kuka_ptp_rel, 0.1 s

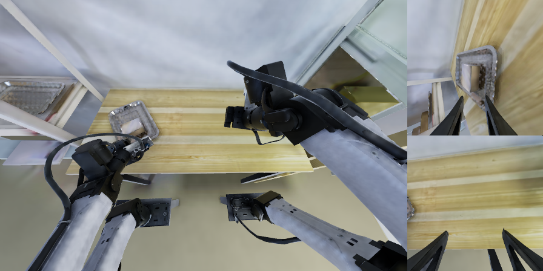R joints 21 70 68 -56 11 24, 296 -150 227, 56 1 -83, -9 -99 -7, 91. L joints 19 49 15 -1 11 80, 278 289 105, 83 7 -56, -50 -36 -79, 33. Camera 56 3 567, 47 -5 -88, -5 -100 3

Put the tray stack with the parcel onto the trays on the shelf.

R: PTP_REL {A1 -0.91, A2 0.05, A3 0.34, A4 -0.43, A5 -0.39, A6 -1.50}
R: GRIP(91.6)
L: PTP_REL {A1 0.10, A2 -0.20, A3 -0.22, A4 0.26, A5 0.08, A6 -0.11}
L: GRIP(34.0)
